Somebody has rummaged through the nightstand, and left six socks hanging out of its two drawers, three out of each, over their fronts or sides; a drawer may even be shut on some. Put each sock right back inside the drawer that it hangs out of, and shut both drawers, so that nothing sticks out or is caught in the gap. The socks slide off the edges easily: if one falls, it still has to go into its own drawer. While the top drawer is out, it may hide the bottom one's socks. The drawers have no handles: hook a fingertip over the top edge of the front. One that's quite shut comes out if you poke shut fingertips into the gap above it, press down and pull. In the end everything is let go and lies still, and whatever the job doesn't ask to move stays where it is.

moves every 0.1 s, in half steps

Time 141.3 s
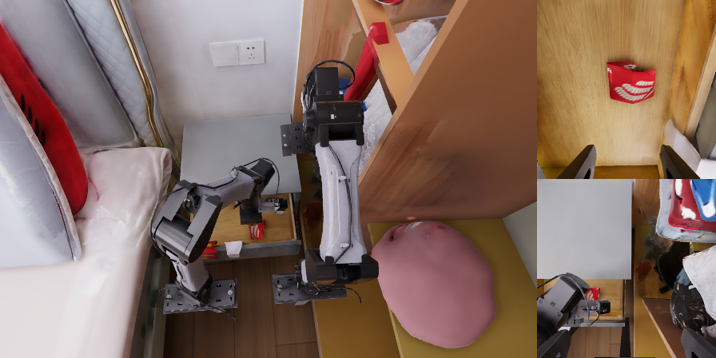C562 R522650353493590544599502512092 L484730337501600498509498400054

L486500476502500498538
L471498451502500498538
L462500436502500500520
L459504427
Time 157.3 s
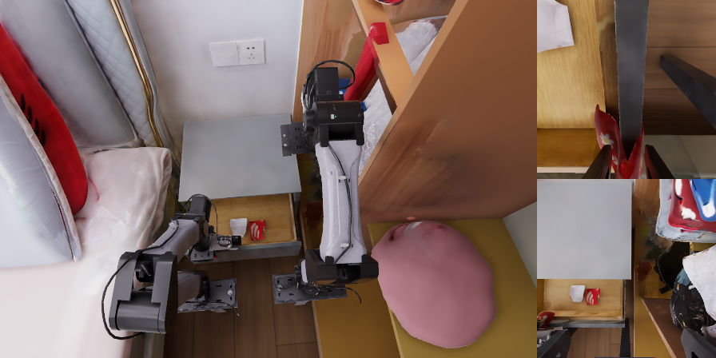C562 R522650353493590544599502512092 L449736310502600500509500400028

L500502498498502500472
L500502498498502500473
L500496498
L500492498
L500482498
L500472498
L500442502
L500412504
L500380518
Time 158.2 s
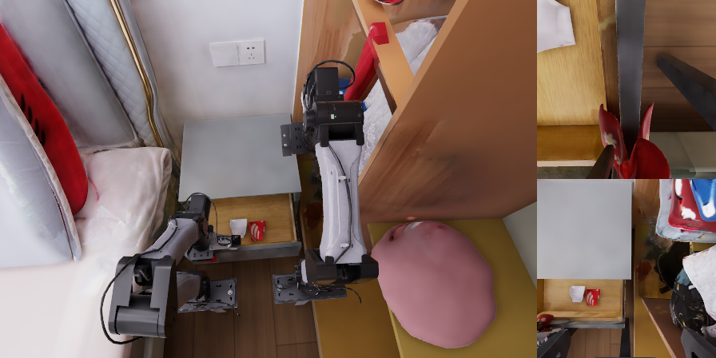C562 R522650353493590544599502512092 L449734310502600498509498400025

L499362534500502500476
L497402526502502500486
L495452493494502501486
L496484478490502501486
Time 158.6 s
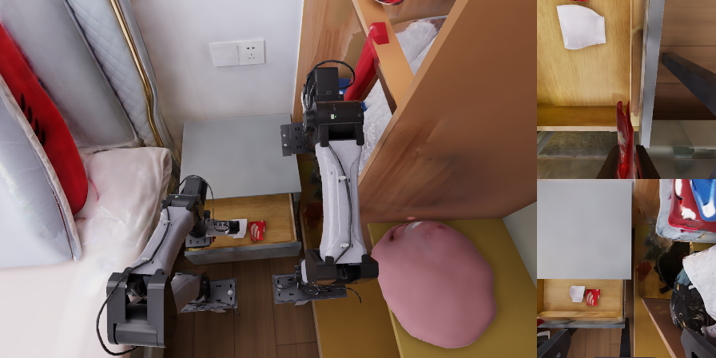C562 R522650353493590544599502512092 L450718316502600501509500400014

L497486490
L496486500
L497486506
L497486508
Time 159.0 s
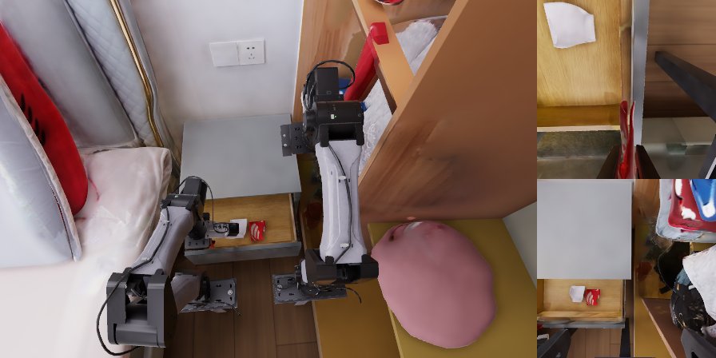C562 R522650353493590544599502512092 L449718313502600497508497400014

L499488510
L499492506
L500496504
hold
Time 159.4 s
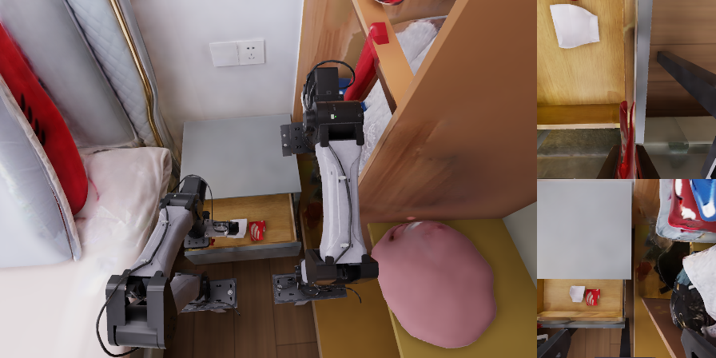C562 R522650353493590544599502512092 L449716314502600498508498400014

hold
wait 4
L497500532
L494500562
L492502580
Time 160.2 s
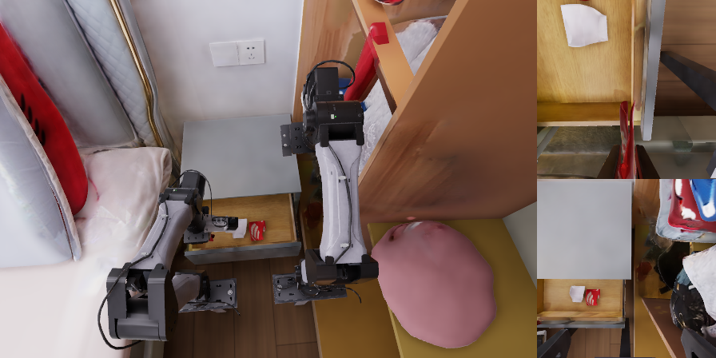C562 R522650353493590544599502512092 L449715319502600498508497400014

L493522588
L495538588
L496540576
L496560556506502501490
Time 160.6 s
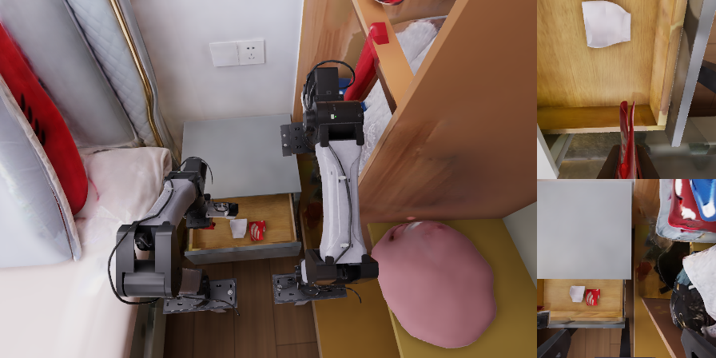C562 R522650353493590544599502512092 L448720329502600496508495400014

L498576538508502501490
L498570524506500501490
L499584508
L499592506
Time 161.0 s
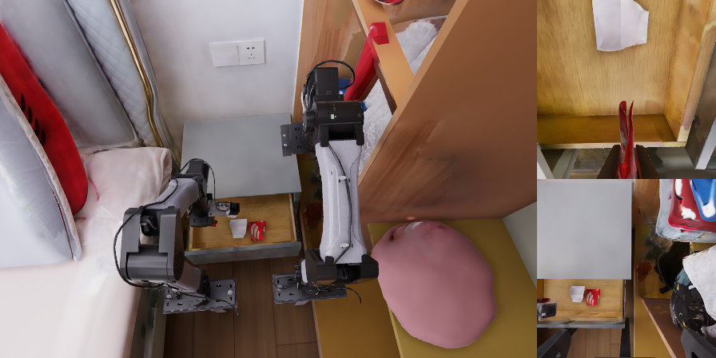C562 R522650353493590544599502512092 L448728333502600498508498400014

L498582502
L500588502
L499590506
L500582502
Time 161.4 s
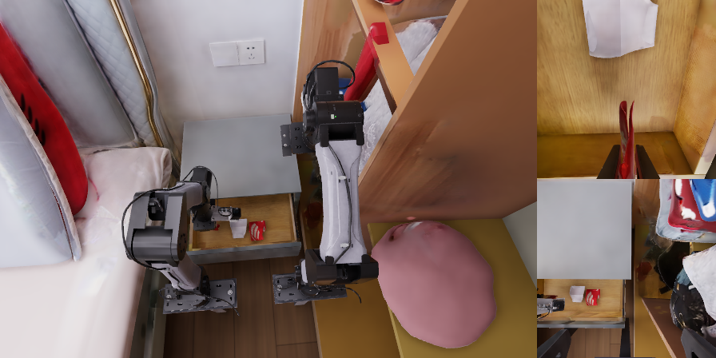C562 R522650353493590544599502512092 L448740333502600497508497400013

L498564498
L500546502
L500534498
L499530488
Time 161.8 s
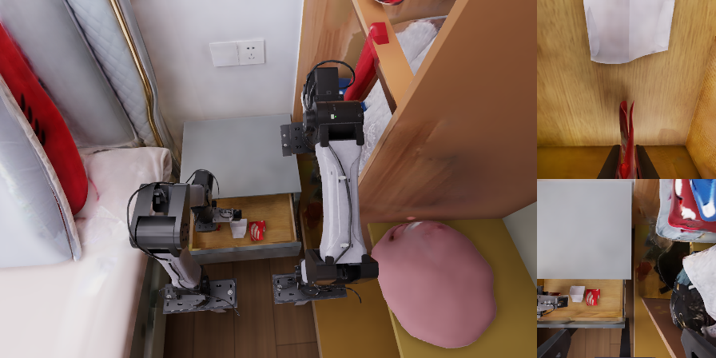C562 R522650353493590544599502512092 L448744335502600500507500400013

L500524484498500500517
L500524482496500500517
L498524480494500499514
L498524478
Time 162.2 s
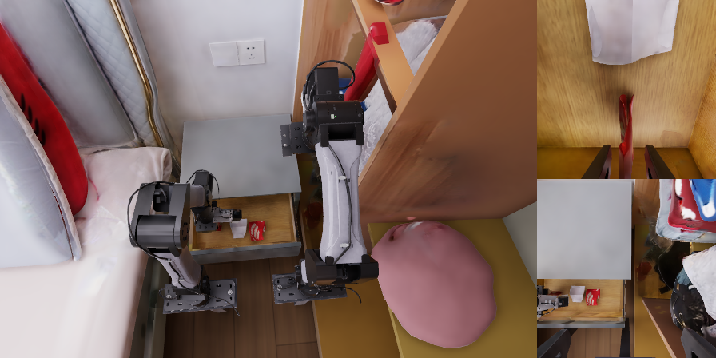C562 R522650353493590544599502512092 L448745335502600500508500400029

L500518480
L501510490
L501498486
L502490478
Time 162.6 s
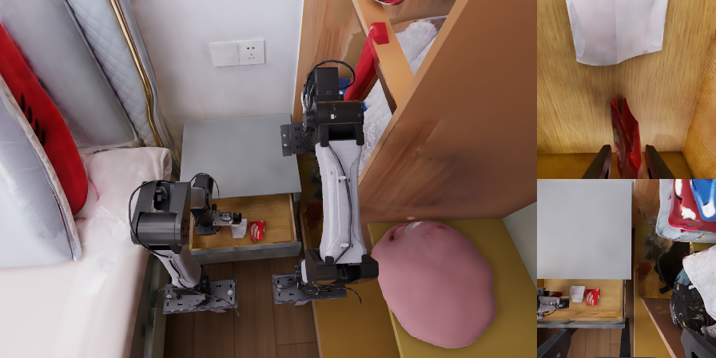C562 R522650353493590544599502512092 L448747332502600498508498400029

L504474460
L506452458
L505408468
L505378470
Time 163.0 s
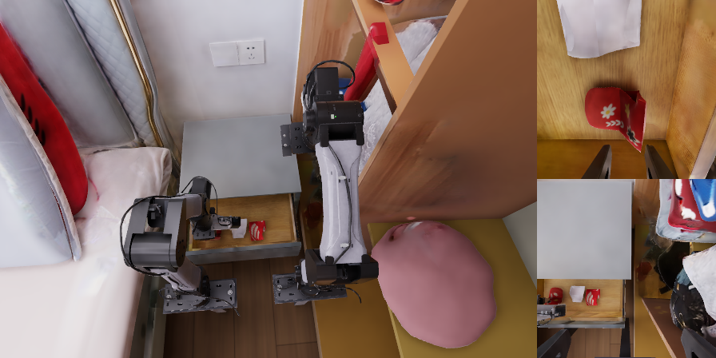C562 R522650353493590544599502512092 L448742328502600501508501400029

L505404470494500499500
L504440476492500501500
L505476472488500501500
L504486480490500501500
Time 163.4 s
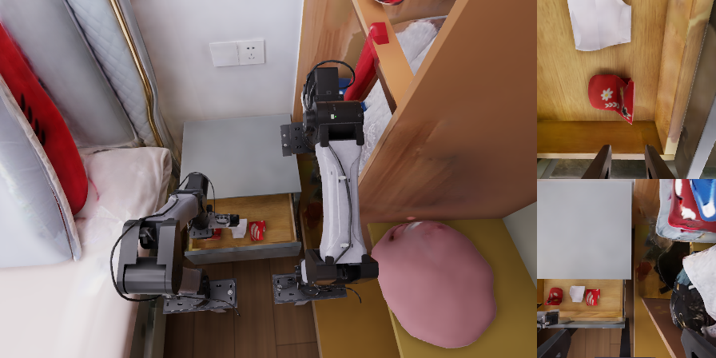C562 R522650353493590544599502512092 L448732326502600501508501400029

L503486490
L504486496
L504486500
L504488504
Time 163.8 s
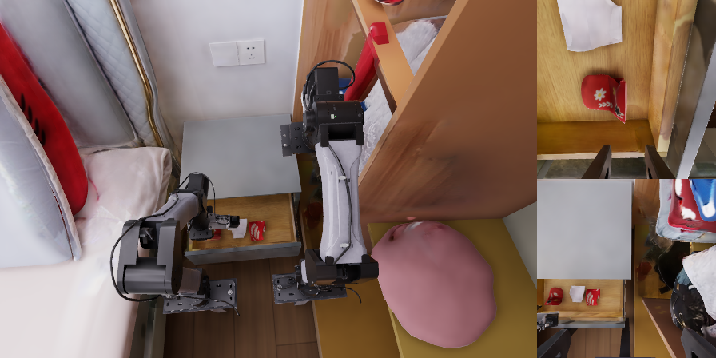C562 R522650353493590544599502512092 L448731324502600498507498400029

L502490504
L500494504
L500496504
hold
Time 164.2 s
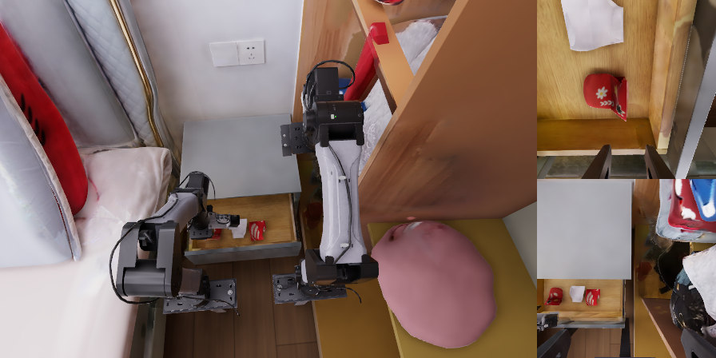C562 R522650353493590544599502512092 L448730324502600498508498400029

hold
hold
L526500487502500500471
L551500469504500500471
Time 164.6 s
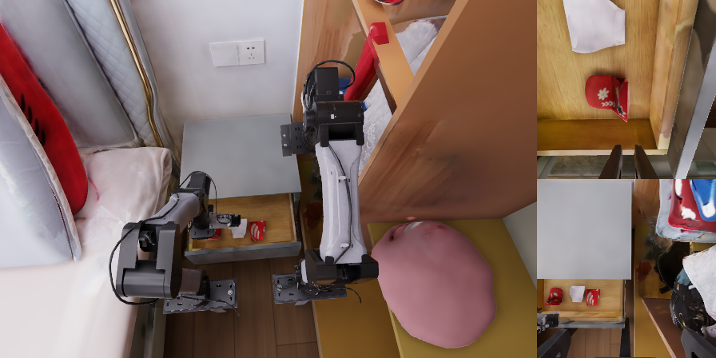C562 R522650353493590544599502512092 L450729325501600500507500400006

L561502458504498498488
L560510440500494500500
L559514436498490500500
L555514439498490502500
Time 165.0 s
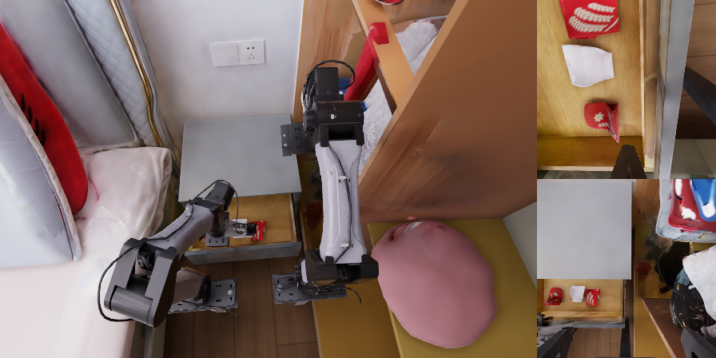C562 R522650353493590544599502512092 L461728320502600504502504400000

L552512441498486502500
L554512441500484502500
L550514443500484502500
L548514443500484504500
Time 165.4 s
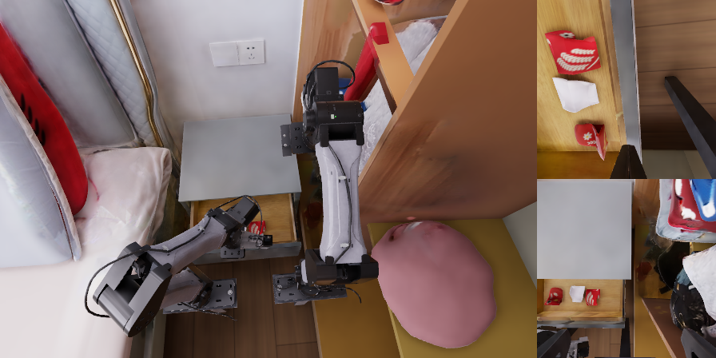C562 R522650353493590544599502512092 L474728311504600506501506400000

L550514447502482504500
L545514450502484504500
L523544472500482504500
L503572494500482504500
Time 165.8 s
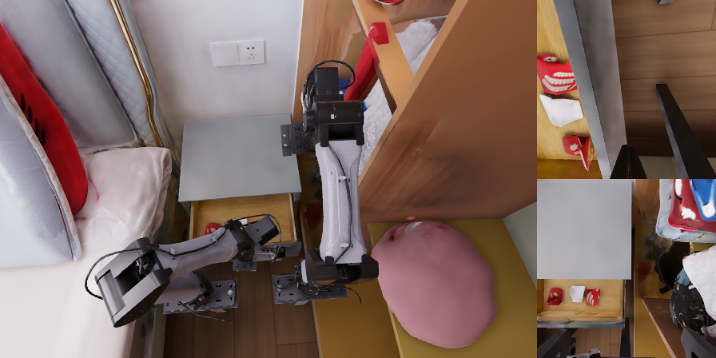C562 R522650353493590544599502512092 L482730303502600506503506400000

L495582506502486502500
L496564538504492498500
L505540573507494495500
L507526571507498493500
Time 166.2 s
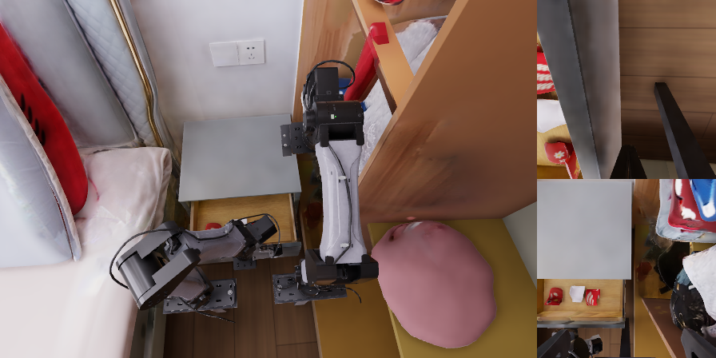C562 R522650353493590544599502512092 L479739306498600504511504401000

L510514581519506494500
L511508592533510495500
L508506593535506496500
L508504615546504499500
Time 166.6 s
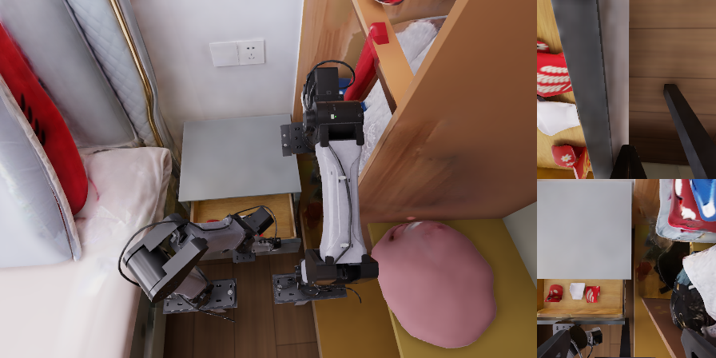C562 R522650353493590544599502512092 L478740311498600507509507401000

L507502629556504500500
L507500623552504499500
L506496633558502500500
L506494639562502498500
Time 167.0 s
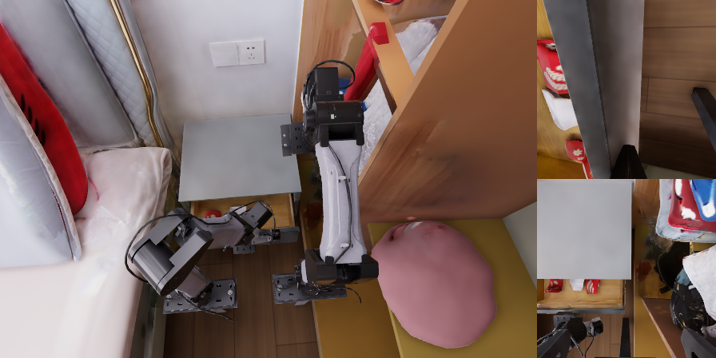C562 R522650353493590544599502512092 L478740322497598521507521403000

L507494625557502498500
L504490633561502498500
L504488635564502499500
L505486625561502498500
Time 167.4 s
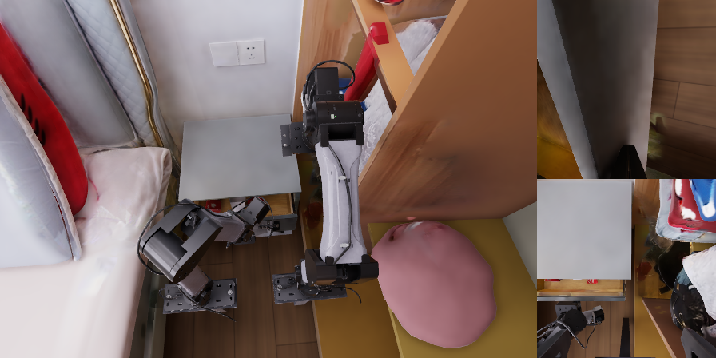C562 R522650353493590544599502512092 L477742335496592539505540408000

L504482621555502498500
L502478613545500497500
L503476605539500496500
L505476591535500496500
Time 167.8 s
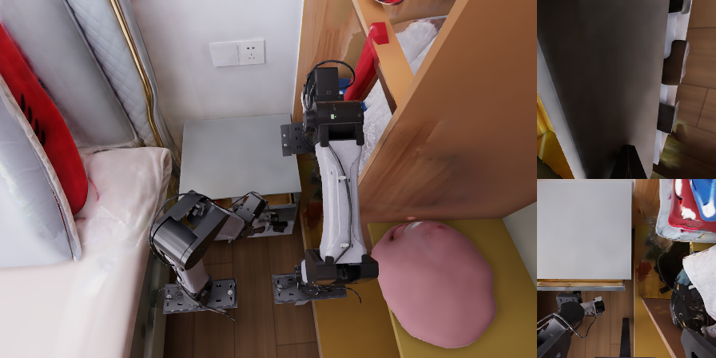C562 R522650353493590544599502512092 L476743343496587549505549413000

L507474585530500497500
L506476581528500497500
L506476581526498497500
L508476579527498495500
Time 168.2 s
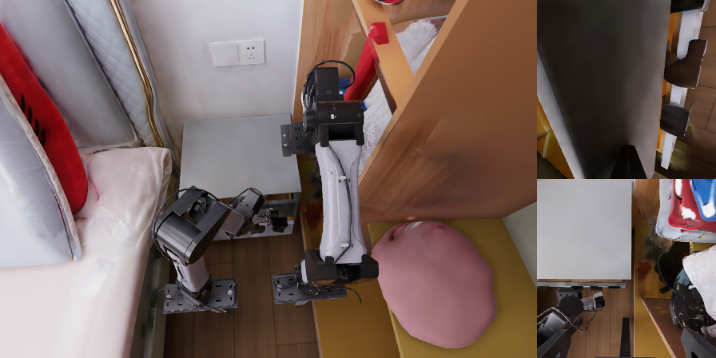C562 R522650353493590544599502512092 L476743347496586551504551414000

L506476575525498495500
L506476575525498495500
L509476573525500495500
L509476569525500495500
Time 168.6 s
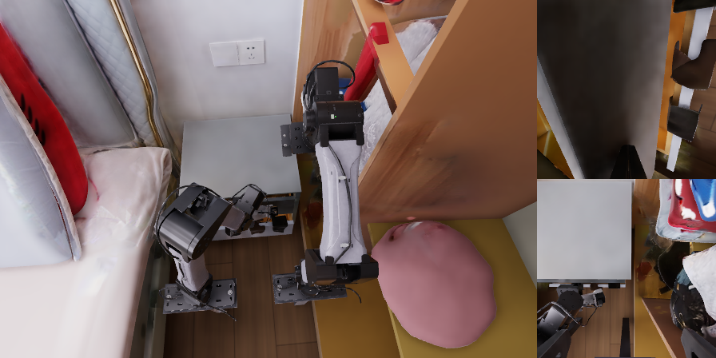C562 R522650353493590544599502512092 L476743350495586551504551414000

L508476561523500494500
L508476557523498492500
L508476557523498492500
L508476557523498492500
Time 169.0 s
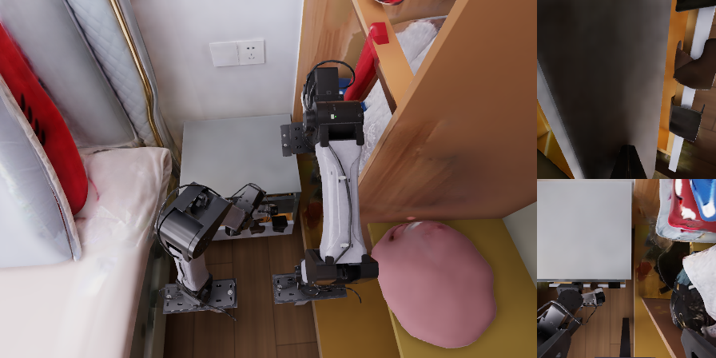C562 R522650353493590544599502512092 L476743351495586551503551414000

L508476557523498492500
L511476553523498492500
L511476545523500494500
L512478535519500494500
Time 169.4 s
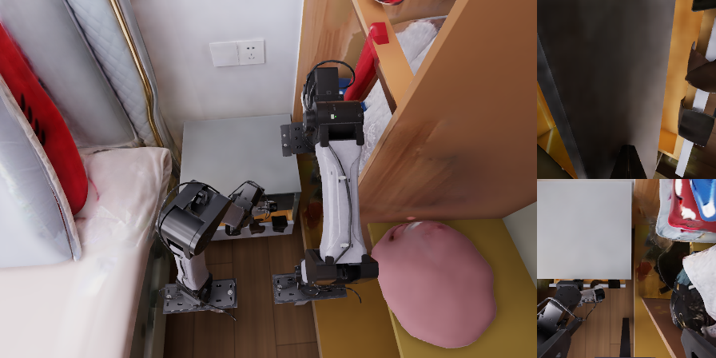C562 R522650353493590544599502512092 L476742354495584554504554416000

L513480529517500494500
L511482525515500493500
L510486519511500495500
L509490513509500495500
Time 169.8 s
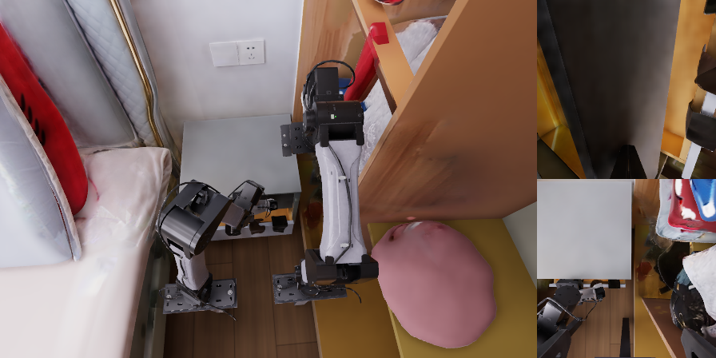C562 R522650353493590544599502512092 L476741356496582556504557418000

L509490513508500497500
L509490513508500497500
L509490513509500495500
L509490513509500495500
L509490513508500497500
L509490513508500497500
L509490513509500495500
L509490513509500495500
L509490513508500497500
L511484489508500497500
L512478463508500497500
L510456445505490490500
L504440426500478484500
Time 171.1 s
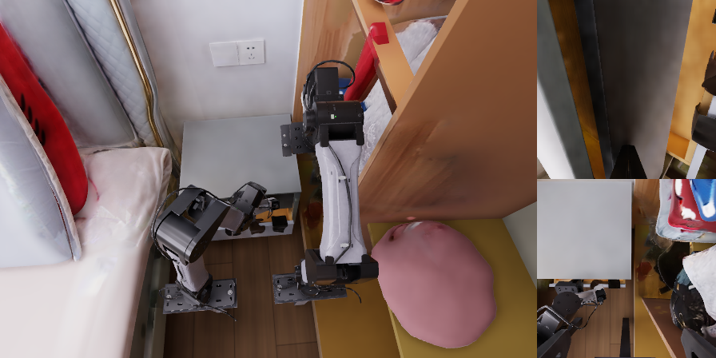C562 R522650353493590544599502512092 L479735356498577563507563423000

L492446407488470483500
L460464397475466485540
L434472401471462487540
L416488395463464490540
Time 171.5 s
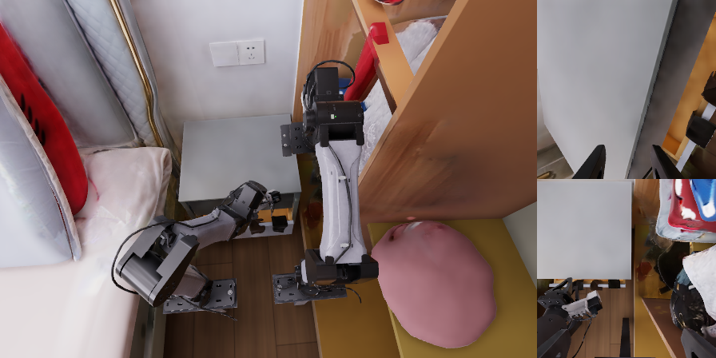C562 R522650353493590544599502512092 L479720352501573568525566429038

R484524494500492496464 L407498392459466492540
R469548489499482494464 L405504392455468491540
R457566486499474490480 L411504392453470489527
R468540495507478491500 L440520403455480491510
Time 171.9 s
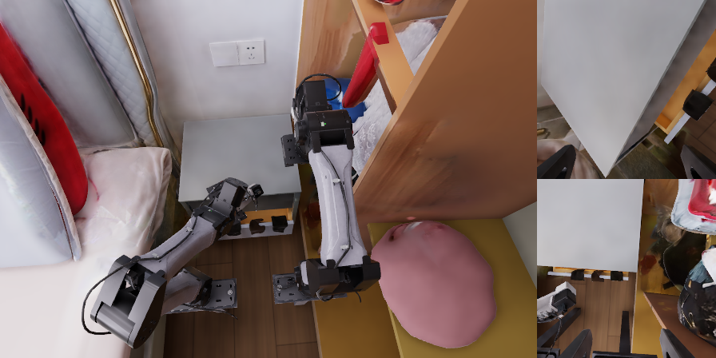C562 R517659349491592537598501520057 L464710347493576565544561434090

R470534501511478489500 L447512408457482488500
R468540501511476487500 L447506408457482484500
R458556496510470485500 L437490407460478480500
R470538499509478487500 L461500414464486482500
